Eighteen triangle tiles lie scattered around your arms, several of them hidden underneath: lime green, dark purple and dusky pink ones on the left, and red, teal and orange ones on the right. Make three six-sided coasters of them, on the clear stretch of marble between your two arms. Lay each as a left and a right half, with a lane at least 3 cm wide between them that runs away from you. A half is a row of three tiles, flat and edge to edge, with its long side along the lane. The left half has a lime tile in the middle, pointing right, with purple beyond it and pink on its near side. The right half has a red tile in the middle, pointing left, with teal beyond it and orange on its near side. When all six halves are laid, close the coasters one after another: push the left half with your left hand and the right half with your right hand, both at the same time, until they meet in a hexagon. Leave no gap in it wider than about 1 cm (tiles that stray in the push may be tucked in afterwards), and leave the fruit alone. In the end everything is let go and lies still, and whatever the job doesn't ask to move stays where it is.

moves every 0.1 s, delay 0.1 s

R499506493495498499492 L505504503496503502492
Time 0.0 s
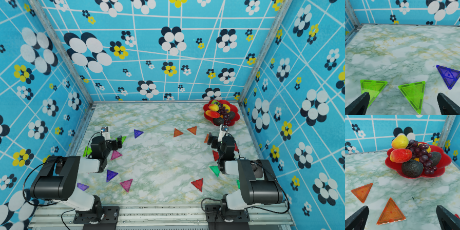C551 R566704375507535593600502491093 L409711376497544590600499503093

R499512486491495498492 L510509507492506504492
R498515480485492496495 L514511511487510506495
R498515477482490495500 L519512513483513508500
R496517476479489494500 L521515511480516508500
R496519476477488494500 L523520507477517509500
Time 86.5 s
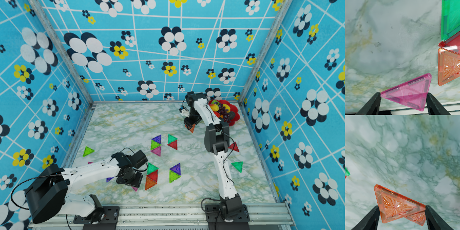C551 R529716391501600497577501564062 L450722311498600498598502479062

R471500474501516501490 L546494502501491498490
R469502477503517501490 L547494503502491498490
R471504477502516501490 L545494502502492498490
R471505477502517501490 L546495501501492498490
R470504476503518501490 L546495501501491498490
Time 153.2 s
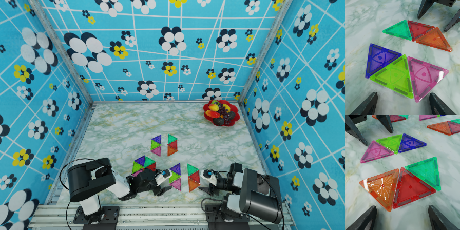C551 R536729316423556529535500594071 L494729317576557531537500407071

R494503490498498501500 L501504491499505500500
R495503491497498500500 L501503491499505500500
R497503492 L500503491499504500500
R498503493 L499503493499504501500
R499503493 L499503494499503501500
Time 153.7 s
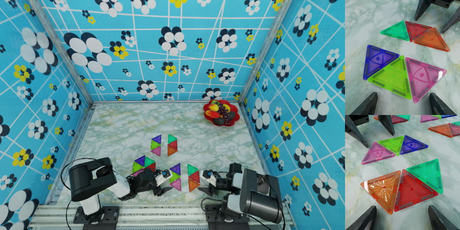C551 R535729315422555529534499594071 L495729316578556529534500406071

R499503493 L498503496
R499503493 L498503497
R499503494 L498503498
R500503495 L498503498
R500502496 L498503499
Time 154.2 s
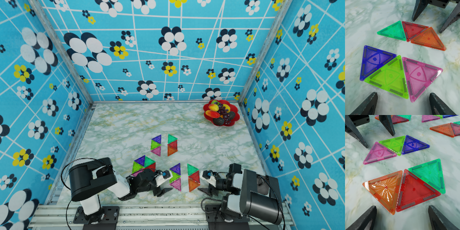C551 R535729315421555528533500594071 L495729316578556527533500405071

R500502496 L498503499
R500502497 L498503499
R500502497 L498503499
R500502497 L498503499
R500502498 L498503499
R500502497 L498503499
R500502498 L498503499
R500502497 L498503499
R500502498 L498503499
R500502498 L498503499
R500502498 L498503499
R500502498 L498503499
R500499498 L498501499
R500497498 L498498499
R497497499 L503498501
R493497502 L507499502
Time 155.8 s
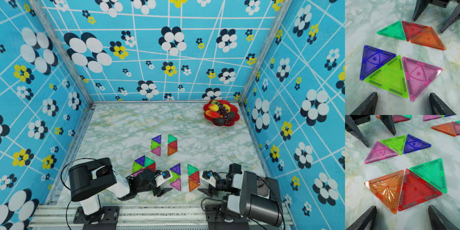C551 R535729314422557527532500595071 L495729315578557527532500405071

R490497504 L512499503
R489497507500503502500 L515498503
R491497509500504503500 L516498503
R492497510500504502500 L515498503
R494497511500504502500 L514498504
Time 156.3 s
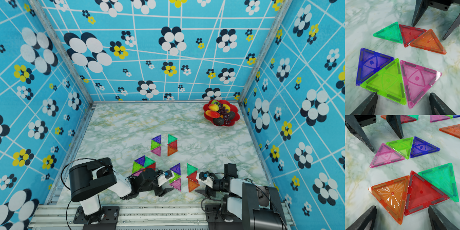C551 R530729313422557524530500595071 L498729316578557526532500405071

R495497510499504501500 L513498504
R497497510499504502500 L511499506
R498498510499504502500 L509499506
R499498513499504502500 L507498511
R500497517500503502500 L506498515
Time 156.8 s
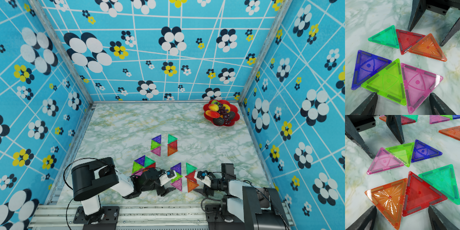C551 R529729314422557525531500595071 L500729316578557526532500405071

R501496521500503501500 L506498521
R501495525500503501500 L505498525
R502496522500503500500 L504498522
R503497523500504500500 L502499522502497500500
R504498522500504499500 L502499522502497500500
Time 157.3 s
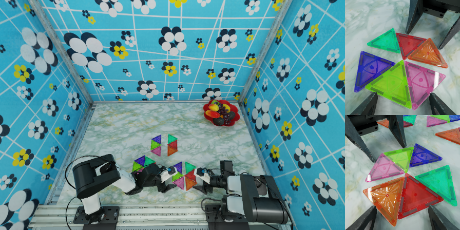C551 R528729318420555524530502595071 L501729320579557523529498404071

R504498523500504499500 L502499524502496500500
R504498523500504498500 L502499524502496501500
R504498522501504498500 L501499523503495501500
R504498522501504498500 L501499523503495501500
R504498521501504499500 L501499521503495501500
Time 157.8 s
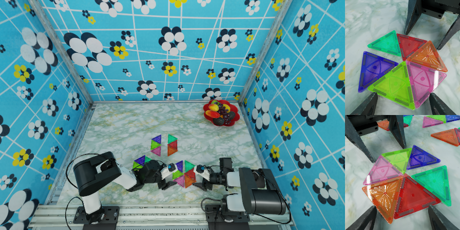C551 R528729321420555524530502595071 L502728323579557521528496404071

R504498521501504499500 L501499522504495501500
R504498520501504499500 L501499522504495501500
R503498518501503499500 L501499520504495501500
R503498516501503499500 L501499519504495501500
R503498515501503499500 L501499517504495501500
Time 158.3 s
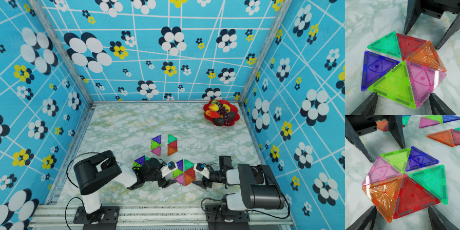C551 R528729323420555524530502595071 L501728325579557521528496404071

R503498514501503499500 L501499517504495501500
R503498513500503499500 L501499517504495501500
R503498513500503499500 L501499517503495501500
R503498513500503499500 L501499516503495501500
R503498513501503499500 L501499516503495501500
R503498513501503499500 L501499516504494501500
R503498513500503499500 L500499516504494501500
R503498513500503499500 L500499516504494501500
R503498513501503499500 L500499516504494501500
R503498513501503499500 L501499515503495500500
R503498513501503499500 L501499515503495500500
R503498513500503499500 L501499515503495500500
R503498513500503499500 L501498514503495500500
R503498512500503499500 L501498514503495501500
R503498512500503499500 L501499514503495501500
R503498512500503500500 L501499514503495500500
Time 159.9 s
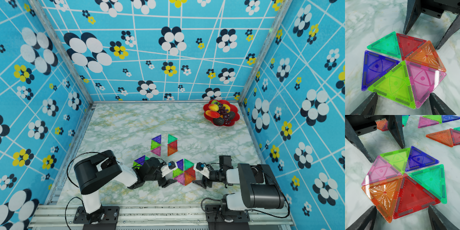C551 R528729324421556524530502595071 L502728325579557521528496404071

R503498512500503500500 L500499513503495500500
R503498512500503500500 L500499513503495500500
R503498512500503500500 L500499513503495500500
R503498512500503500500 L500499513503495500500
R503498512500503500500 L500499513503495500500
R503498512500503500500 L500499513503495500500
R503498512500503500500 L500499513503495501500
R503497504500503500500 L499498506503495501500
R503496497500503499500 L498497498503495501500
R504487497500503500500 L496488498503495500500
R504478498 L494479500503495500500
R502466500499499503500 L494467501502499499500
R501456503501495505500 L499455502503502497500
R498446514502491505500 L499442513505507494500
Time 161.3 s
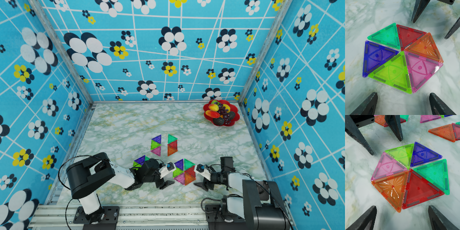C551 R530724321425561524531502595071 L496728322573565521531496405071

R495442518502488506500 L500432523507511490500
R488454527501487507500 L500438538509513489500
R482468533501488508500 L501449542510515488500
R480479534501489509500 L501461538510516489500
R479480541504490509500 L500467537510517489500
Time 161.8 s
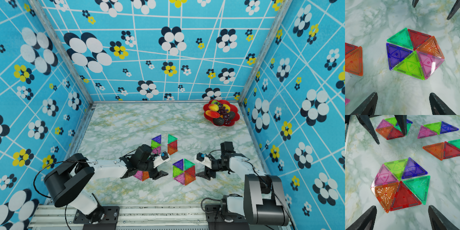C551 R529715329423563510518506598071 L488718334574566514526491404071

R479477549506491509500 L500468539511518489500
R479477550507491510500 L501466541512518488500
R478478550507491510500 L500466543513518488500
R478479549506491510500 L498467543513518488500
R478479545505491510500 L497470540513517489500
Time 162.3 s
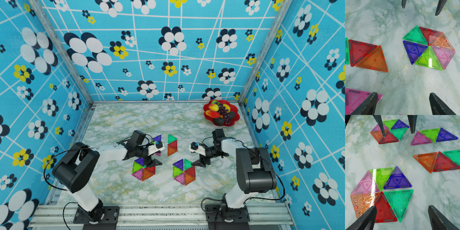C551 R523715345423564502507505600071 L482717347576564502513487402071

R477479546505490510500 L494471541513517489500
R477480545504490511500 L492473541513517490500
R478480543503491511500 L492474540513517490500
R478481542503491511500 L490475540513516491500
R477480541502491511500 L488476538512516491500
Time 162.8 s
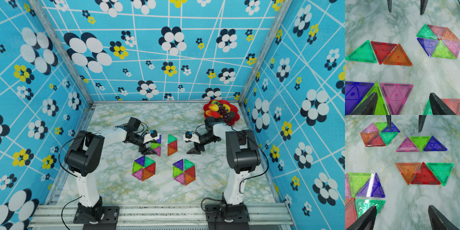C551 R518715361423564493495504600071 L474716362578562492500488401071

R477479540502491511500 L488476537511515491500
R477481540501490511500 L486479537511516491500
R477483539500490511500 L484481537510516492500
R479484533499492511500 L488482530510514492500
R481491525498491511500 L489489524508515492500
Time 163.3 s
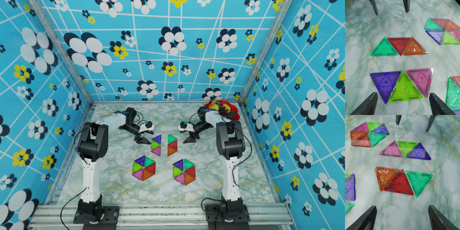C551 R512716379425564485481501598071 L466716378578560483485491402071

R483496520497490510500 L490494519507516492500
R486501515498490510500 L496500515508515492500
R490505506497491510500 L499504507507513493500
R492505497497495509500 L503504499507509494500
R492504497499498509500 L506503503509506494500
